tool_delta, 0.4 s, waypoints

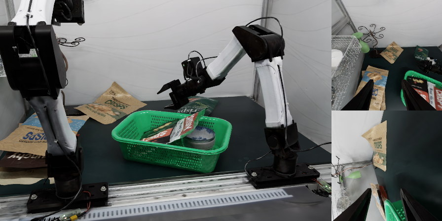R -8 385 1130, -73 49 47, 43 87 -24, 58. L -289 66 914, -10 52 85, 99 0 13, 56. Camera 507, 0 36 93, 100 0 0

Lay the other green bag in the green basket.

R557510465507525514501 L500500500500500500501
